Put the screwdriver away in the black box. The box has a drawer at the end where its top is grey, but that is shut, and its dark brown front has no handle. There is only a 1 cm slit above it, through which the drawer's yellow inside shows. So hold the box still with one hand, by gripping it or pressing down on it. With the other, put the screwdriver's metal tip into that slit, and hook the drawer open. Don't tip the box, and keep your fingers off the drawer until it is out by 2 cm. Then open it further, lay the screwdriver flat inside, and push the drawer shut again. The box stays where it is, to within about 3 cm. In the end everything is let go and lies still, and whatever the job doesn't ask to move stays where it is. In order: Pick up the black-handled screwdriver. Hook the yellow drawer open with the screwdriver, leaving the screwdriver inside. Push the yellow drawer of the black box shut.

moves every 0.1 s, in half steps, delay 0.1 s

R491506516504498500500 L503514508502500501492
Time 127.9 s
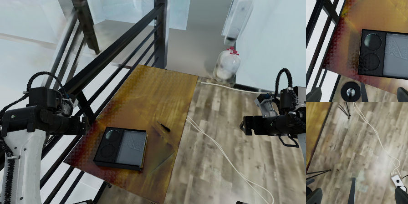C548 R598629331502586551600497500094 L418631331498587549600503498094

R479510532509494500500 L507528514505498502492
R451528553513486499493 L512548516505498502484
R429538567519480502493 L520548515510500502488
R408554575521474503489 L522546514514500504483
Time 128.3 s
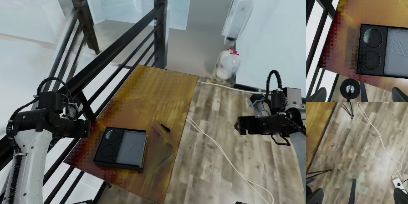C548 R590637337497586551600499509087 L420641331500590543600502496076

R399554580523472502493 L522546514514498504488
R391554583525470502490 L523548517514498504482
R390556587524470504493 L522548519513498501488
R390566591520470504490 L520548520513498501484
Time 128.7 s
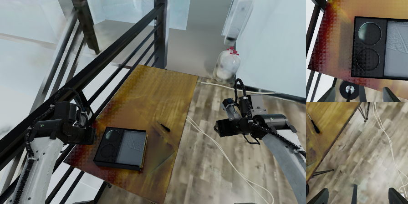C548 R575648344486584552596499526076 L425652330500591542600503494056

R388574590518470504493 L520548520513498501489
R385574587517468505490 L522546520513498501485
R382572584517466505493 L522544520513498501490
R386568581517466505491 L520542520513498501488
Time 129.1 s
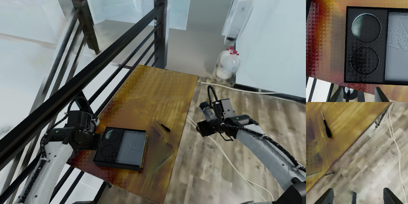C548 R557665355477583551591499542063 L429665330501592540600503492037

R384570574515464506494 L520542520515496500492
R390568565513464506492 L518540519513496499492
R394564562513466506495 L518538519513496499495
R398552562512470507494 L514534517513498501494
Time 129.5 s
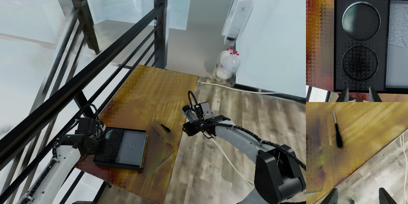C548 R542681364470583547583499556052 L432676329501592539600503491025

R399538565514472508500 L514534513508498501500
R404528565516474509495 L509518510506498501500
R409528558514476508500 L505504509506498501500
R425524546510480507500 L500498509506496501500
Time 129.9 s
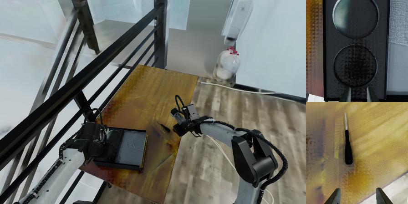C548 R529693371464583543576499565045 L434682329501592539599503490020

R437518538507484505500 L499498506
R456502526507488505500 L499498506
R467490520507490505500 L501496507
R475486513507492505500 L501496507
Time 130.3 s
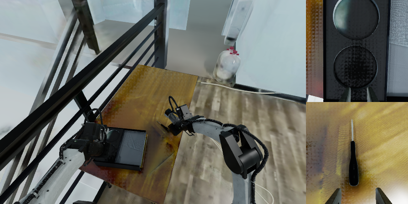C548 R523699375462582542573499569044 L434682329501592540599503490020

R477486512507492505500 L499496506
R477486512507492505500 L499496506
R478488510507492505500 L498496504
R481490509505494504500
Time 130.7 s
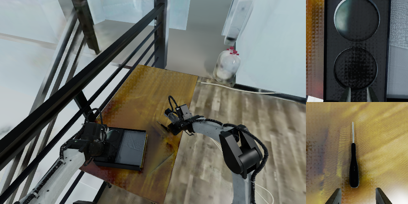C548 R522698376460582542572499569044 L434682330500591541600503491020

R487494505
R492498503
hold
hold
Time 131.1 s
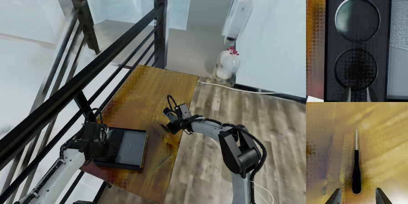C548 R520697377458580543570499571044 L434682330500591541600504492020

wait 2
R496512505502502501495 L502512510504502500500
R491524511504502502495 L503528517509502500500
R489542510504502502493 L503546512507502499500
R490554507502502501495 L503556508
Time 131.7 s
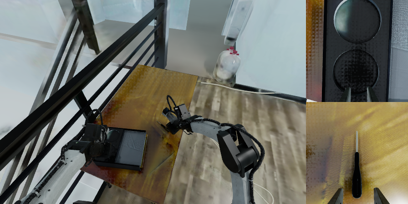C548 R519699378457579543570498571039 L434685330500590543600504492020

R497550501498504499495 L502554501500502500500
R505546493496504498500 L502552495496502500500
R509532491495504498500 L501534498
R509524489496504498500 L502520501
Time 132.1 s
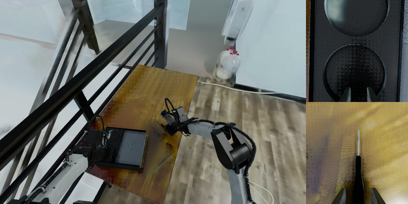C548 R517705379457579544569498572033 L434692329500590543600504491020

R500500500500500500500 L500500500500500500500
hold
hold
hold
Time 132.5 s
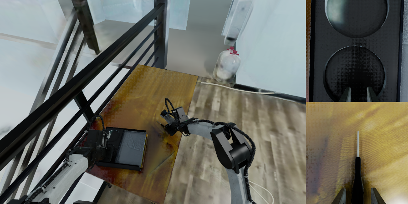C548 R517705380457579544569498572033 L434692329500590543600504491020

R504508495 L501504498
R507514490496502498500 L499508497
R510518487495504498500 L499510497
R514524484493504497500 L499514497
R514524484493504497500 L499514497
R512524483493504497500 L499514497
R512524483493504497500 L500514496
R514524484493504497500 L500514496
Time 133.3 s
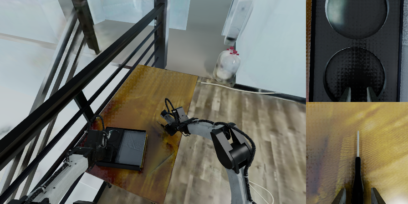C548 R517705380457579544569498572033 L434692330500590544600504491020

R512524483493504497500 L500514496
R512524483493504497500 L500514496
R510520487495504498500 L501514494
R508512492496504498500 L501514494
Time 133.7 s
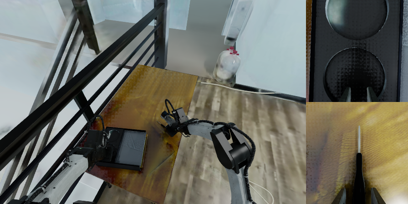C548 R518706378457580543569499572033 L434692330500590544600504492020

R505506498 L501514494
R504502500 L499514493
R504502500 L501514494
R504502500 L501512494
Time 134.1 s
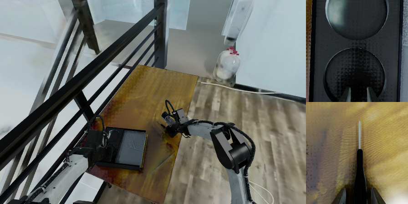C548 R518707378457580542570500571033 L434692330500590545600504492020

L499514493
L501514494
R503502499 L501512494
L499514493
L499512493
L501512494
R503502499 L501512494
L499512493
L499512493
L501514494
L501512494
L499514493
L499512493
R503502499499500497467 L499512493
R503502499499500497467 L501512494
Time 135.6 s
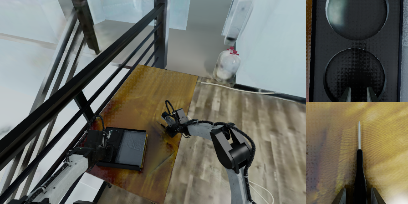C548 R518707378458580543571499571014 L434692330500589545600504492020

R500502496498500499487 L499514493
R500500496498500499486 L499514493
R500500496498498499486 L501514494
R500482496 L501512494
R500462496 L499512493
R505436469490486487490 L499514493
R508410442481474474490 L501512494
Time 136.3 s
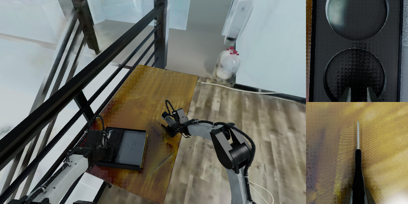C548 R518707378459581542571499571015 L434692330500589545600504492020

R514398410474460460490 L501512494
R517394387472446455490 L499512493
R513390387476442456490 L499514493
R513388392479442458490 L499512493
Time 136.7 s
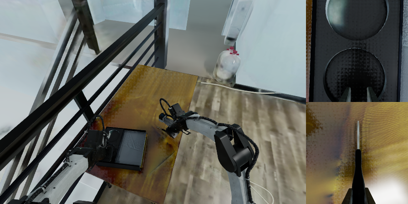C548 R520699366471593522558499581015 L434692330500589545600504492020

R510388397482444461490 L501512494
R511390396484446462490 L499512493
R511394396481448463490 L499512493
R511398396481448463490 L501512494
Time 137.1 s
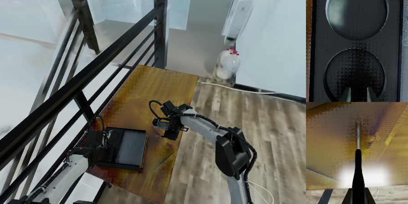C548 R518687352487599506535499594015 L434692330500589545600504492020

R495416412485454469490 L501512494
R482444422486460472490 L499512493
R467484451488472482490 L499512493
R460512478491484490490 L499512493
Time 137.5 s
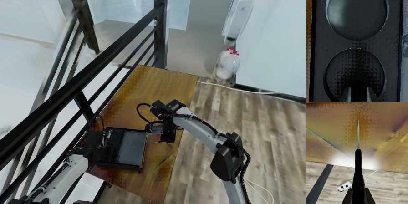C548 R513675341499600501514499599015 L434692330500589545600504492020

R466520494495492496490 L499512493
R468514503 L501512494
R478500501 L501512494
R485490500 L499512493
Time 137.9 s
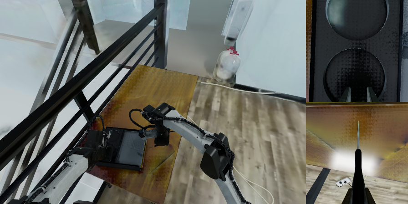C548 R508680340503600499509501600015 L434692330500589545600504492020

R495486496 L499512493
R497486497 L501512494
R497486497 L501512494
R497486497 L499512493
R497486497 L499512493
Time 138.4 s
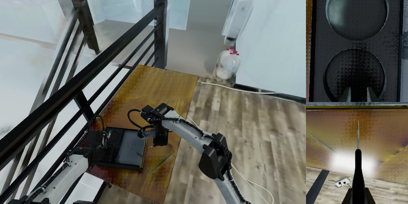C548 R507680340503600499508501600015 L434692330500589545600504492020

R499490497 L499512493
R499494497 L499512493
R499496497 L499512493
L501512494
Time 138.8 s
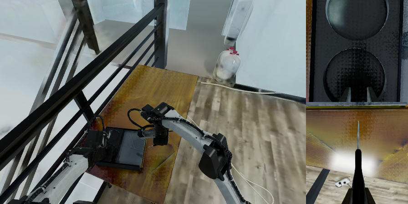C548 R507679340503600499508501600015 L434692330500589545600504492020

L499512493
L501512494
L499512493
R492502499 L499512493
R487504501 L501512494
R480508500 L501512494
R480514500 L499514493
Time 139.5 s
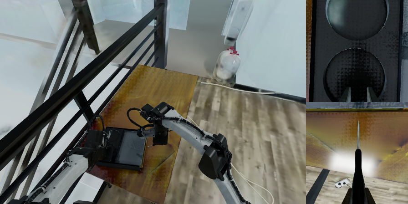C548 R505678340502600500508500600015 L434692330500589545600504492020

R480520500496500500490 L499512493
R483522499 L499512493
R480520500 L501512494
R479518497497500503490 L501512494
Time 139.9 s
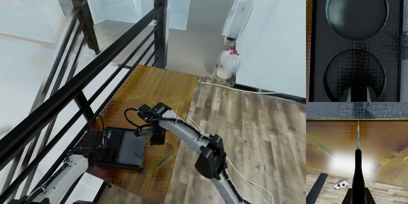C548 R502679341501600501508499600015 L434692330500589545600504492020

R479522497496500500490 L499512493
R481528498 L499512493
R478538499 L499512493
R479546497495502496490 L499512493
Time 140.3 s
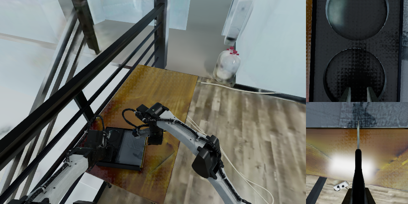C548 R500679341501600501508499600015 L434692330500589545600504492020

R475554498495500496490 L499512493
R471562500495500496490 L499512493
R495554498495498491490 L499512493
R514544498495498487490 L499512493
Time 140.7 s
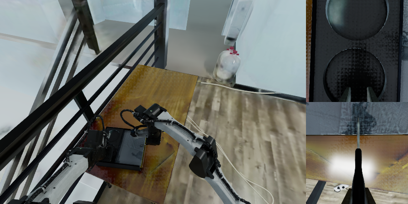C548 R497681341500600502508498600015 L434692330500589545600504492020

R532536497496498485490 L501512494
R548534495497498483490 L501512494
R569530493497498483490 L499512493
R586522492497498481490 L499512493
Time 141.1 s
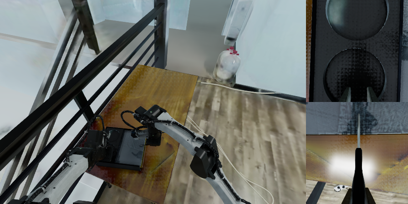C548 R498683341501600502509498600015 L434692330500589545600504492020

R606518488494496478490 L501512494
R612510493496496479490 L501512494
R614504495498494479490 L499512493
R605494500502494486490 L499512493
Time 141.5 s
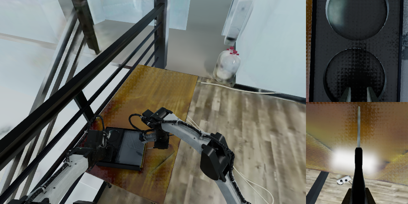C548 R511687337510599496510503599015 L434692330500589545600504492020

R590478505508492492490 L499512493
R584470509510492498490 L501512494
R582472508512492499490 L501512494
R583480506510492498490 L499512493
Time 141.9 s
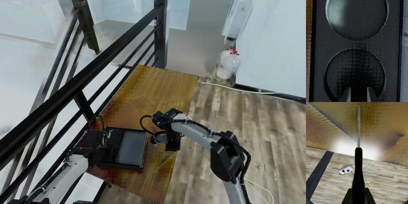C548 R526687335517598493510505599015 L434692330500589545600504492020

R572484506508494497490 L499512493
R557486505507494499490 L499512493
R536488507507494499490 L501512494
R524488506508494501490 L501512494
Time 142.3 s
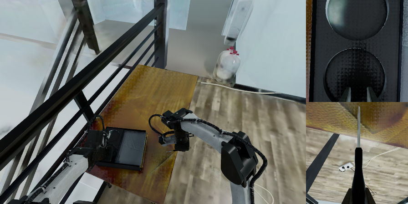C548 R536685335519598493511505599015 L434692330500589545600504492020

R514488508508494501490 L499512493
R515488506508494501490 L499512493
R514488508508496501490 L499512493
R512488507508496501490 L501512494
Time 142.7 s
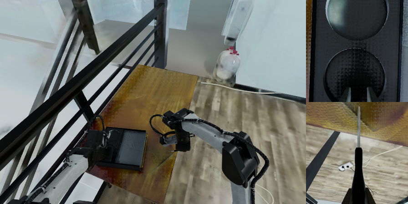C548 R537686334519598493510505599015 L434692330500589545600504492020

R510488507506496501490 L499512493
R507494505 L499512493
R503500503 L501512494
L499512493
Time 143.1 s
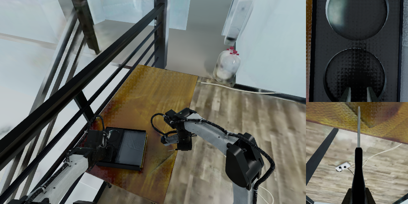C548 R538684335518598497508502600015 L434692330500589545600504492020

L499512493
L499512493
L501512494
R473510508503500517490 L499512493
R444520517507500534490 L499512493
R413528523509500554490 L499512493
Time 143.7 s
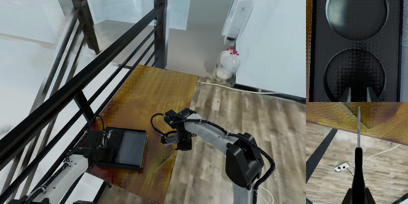C548 R537685336517599498508501600015 L434692330500589545600504492020

R387528529512500571490 L499512493
R379530527514500578490 L501512494
R376530528513498580490 L499512493
R392536522510498566490 L499514493
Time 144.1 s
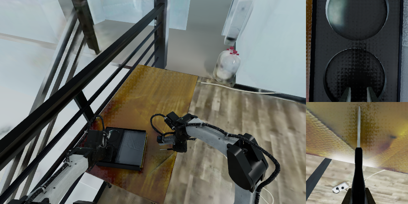C548 R527693338492600502509499600015 L434692330500589545600504492020

R405542522507500553490 L499512493
R426544515504500535490 L499512493
R442550507499500522490 L499512493
R459554499494502513490 L499512493
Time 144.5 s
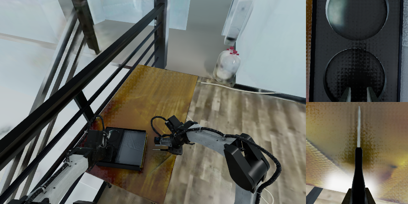C548 R519699339473596506508497600015 L434692330500589545600504492020

R471558487490502507490 L499512493
R477546483489502506490 L501512494
R475530487490502507490 L501512494
R474522491492502508528 L499512493
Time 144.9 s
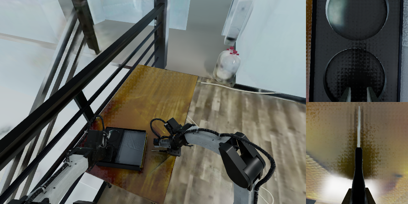C548 R518704339473596505508497600015 L434692330500589545600504492020

R476522489492502508528 L499512493
R476522489490500507522 L499512493
R477524488490500507500 L499512493
R481520489491500505500 L501512494
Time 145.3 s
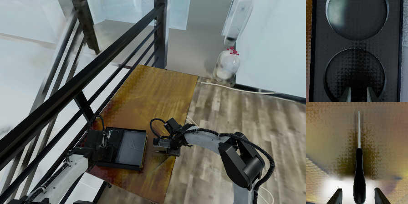C548 R517705339472596505508497600042 L434692330500589545600504492020

R485510494496502505500 L501512494
R480480500499500517500 L499512493
R475456507502498529500 L499512493
R479442508508496545500 L499512493
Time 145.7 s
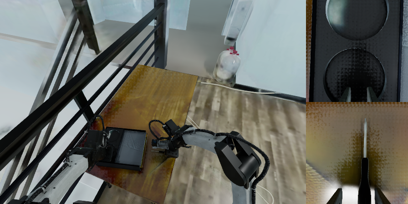C548 R514707338468595502508501600042 L434692330500589545600504492020

R483428514514494558500 L501512494
R497426521518498563500 L501512494
R500430524520498564500 L499512493
R507450514517496547500 L499512493
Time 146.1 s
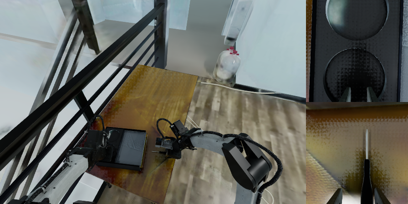C548 R514704337447585501510505599042 L434692330500589545600504492020

R509464509514496532500 L499512493
R501462512515496520500 L499512493
R497460512516496514500 L499512493
R495458515517496512500 L499512493
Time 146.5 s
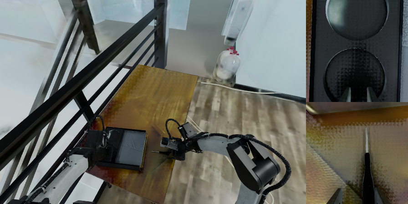C548 R516704336437578502512507599042 L434692330500589545600504492020

R498460514516496509500 L499512493
R499464513514496508500 L501512494
R501466512515496506500 L501512494
R501470512513496506500 L499512493
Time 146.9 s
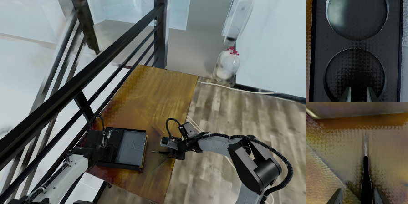C548 R515702337435576504511505599042 L434692330500589545600504492020

R501482507507498503500 L501512494
R501496503 L501512494
L499512493
L499512493
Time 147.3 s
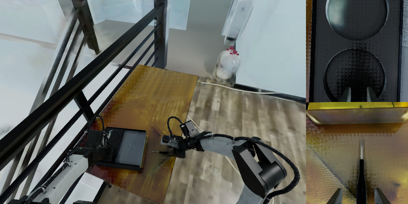C548 R515698338433574506510500600042 L434692330500589545600504492020

L499512493
L501512494
L501512494
L499512493
L499512493
R504514506502504501500 L499512493
R507524514505506502500 L501512494
R512538512504508502500 L501512494
